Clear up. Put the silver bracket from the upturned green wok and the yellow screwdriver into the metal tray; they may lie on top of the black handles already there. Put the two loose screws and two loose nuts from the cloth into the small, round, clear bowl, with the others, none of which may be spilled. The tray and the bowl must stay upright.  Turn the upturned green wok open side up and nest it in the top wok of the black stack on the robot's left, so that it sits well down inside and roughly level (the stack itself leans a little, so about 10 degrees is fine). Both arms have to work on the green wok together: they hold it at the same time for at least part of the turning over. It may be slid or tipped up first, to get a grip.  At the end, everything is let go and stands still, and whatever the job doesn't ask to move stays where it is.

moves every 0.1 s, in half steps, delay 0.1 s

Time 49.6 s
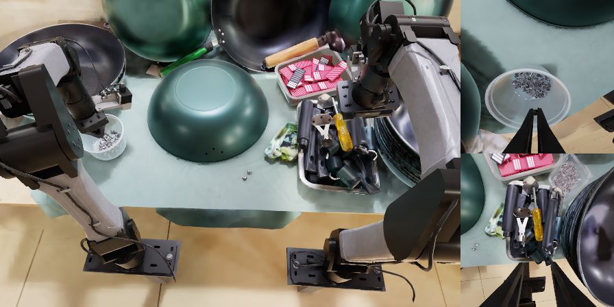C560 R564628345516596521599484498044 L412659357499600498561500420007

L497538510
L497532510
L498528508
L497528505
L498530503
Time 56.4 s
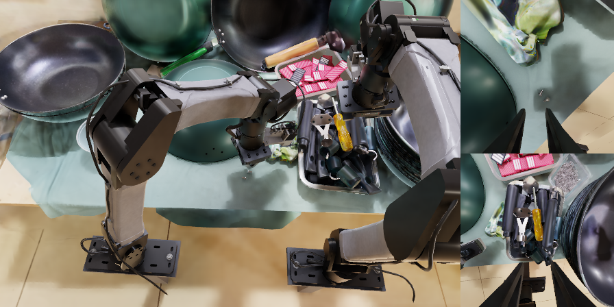C560 R564628345516596522599484498044 L509666340499600500534500406032

L500534488
L498534487498504503500
L497534485
L496528484498504503500
L496522484
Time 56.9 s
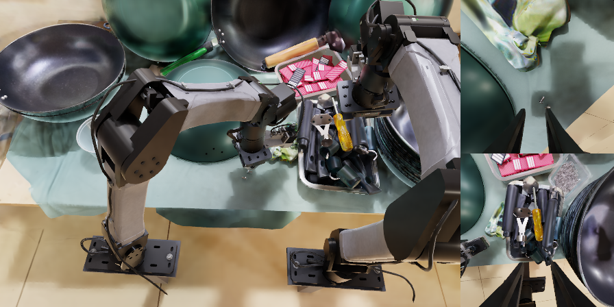C560 R564628345516596522599484498044 L509670340500600500534500406032

L497518485
L497516485
L496516484500504504500
L494516483500504504500
L495512485500504504500
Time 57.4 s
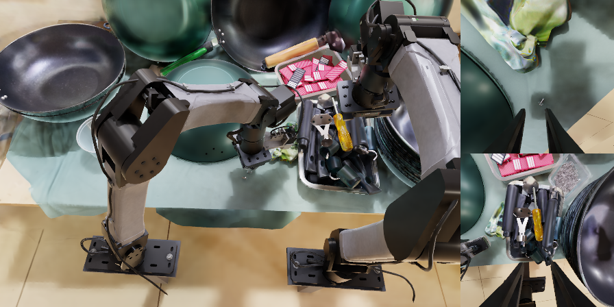C560 R564628345516596522599484498044 L509671340500600500533500406032

L497506494
hold
L496502502
L496502502
hold
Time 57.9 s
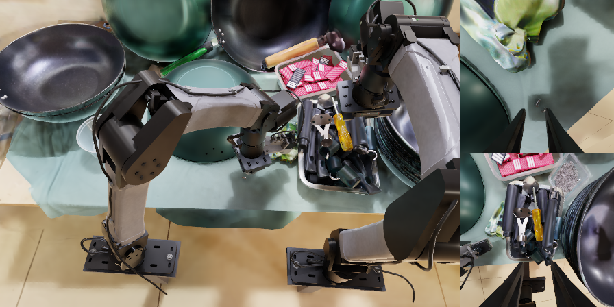C560 R564628345516596522599484498044 L509672338499600500532500405032

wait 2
L497506501
L498512499
L498516499
L500518500
L502518501
L502512501
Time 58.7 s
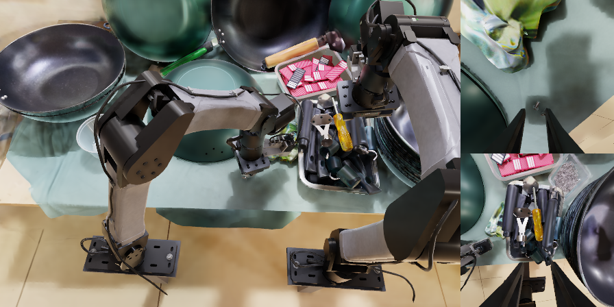C560 R564628345516596522599484498044 L509675338499600499532500405032

L503506502
L502502504
hold
hold
hold
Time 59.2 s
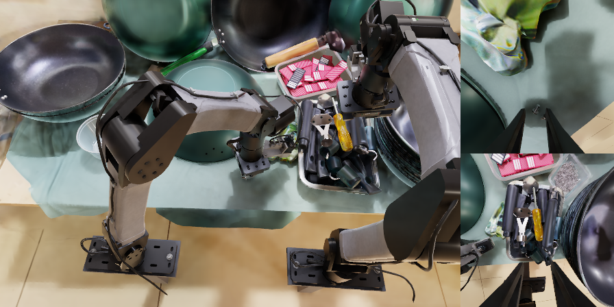C560 R564628345516596522599484498044 L509676338499600500532500405032

L499506502
L500510500
L500510500500500500474
L500506500500500500474
L500502500500500500487
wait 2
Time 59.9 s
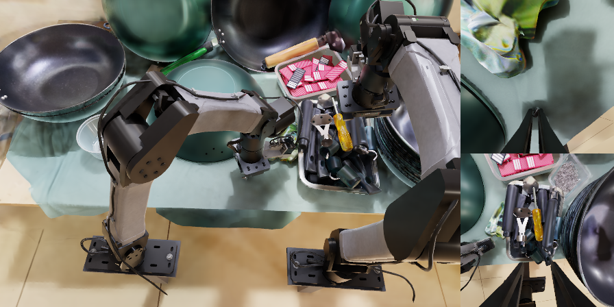C560 R564628345516596522599484498044 L509677338499600500532500405010

hold
L499480502
L499456502
L499434502
L501414503
L500422500
L497438498
L493450496
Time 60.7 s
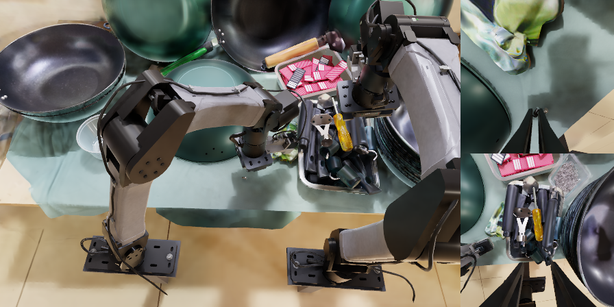C560 R564628345516596522599484498044 L510672338497600499532500405010

L497456498
L500456500
L502456501503500495490
L502460504503500495490
L502474501502500497504
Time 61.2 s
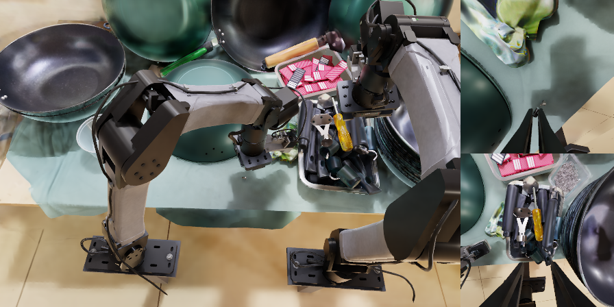C560 R564628345516596522599484498044 L509669338497600499532500405010

L498492499
L497502498
L498504499
L500504500
L502504501
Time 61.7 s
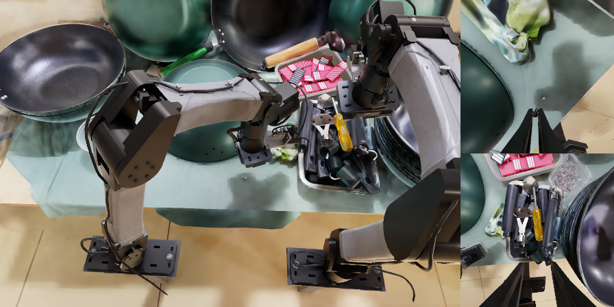C560 R564628345516596522599484498044 L509665338498600500532500405010

L502504501
L502504501
L502504501
L502504501
L502504501
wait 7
L499476502
L497450501500498500500
L469418505500494500500
L433398505499492502500
L402416506496490502500
L389434508497492501500
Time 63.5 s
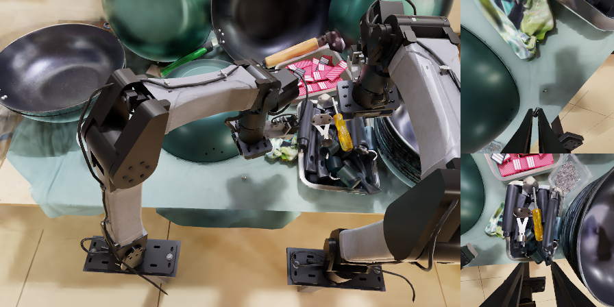C560 R564628345516596522599484498044 L508659340499600500534501406010

L391462504
L414488492494502506500
L418498490494502506500
L416498493495502504500
L402494499
